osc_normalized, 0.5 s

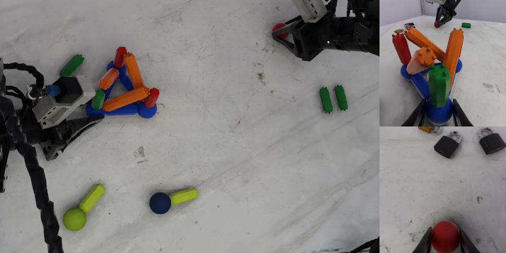R 468 -246 21, 49 39 -78, 60 -80 -1, 33. L 300 125 25, 35 -91 -24, -93 -36 0, 33. Camera 3 201 728, 34 -30 -89, -11 -95 27

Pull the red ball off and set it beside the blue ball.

[-0.001, 0.002, -0.001, 0.006, -0.004, -0.001, -0.05, 0.000, 0.000, 0.000, 0.000, 0.000, 0.000, 1.00]
